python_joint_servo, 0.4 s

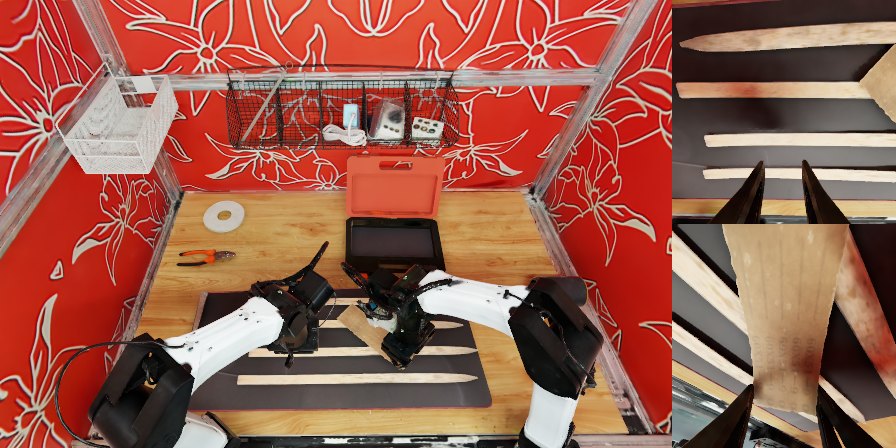R joints 46 107 71 -61 -4 -2, 201 -82 37, -14 -4 -99, 72 -69 -7, 58. L joints -38 82 50 -49 -8 -37, 217 162 66, 19 2 -98, -1 -100 -2, 37. Camera -124 69 875, 65 0 -76, -1 -100 -1
right.servo_j([0.806, 1.871, 1.233, -1.066, -0.073, -0.028])
right.gripper.move(0.058)
left.servo_j([-0.662, 1.435, 0.870, -0.863, -0.137, -0.640])
left.gripper.move(0.037)

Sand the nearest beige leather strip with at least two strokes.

right.servo_j([0.793, 1.848, 1.208, -1.035, -0.071, -0.029])
right.gripper.move(0.072)
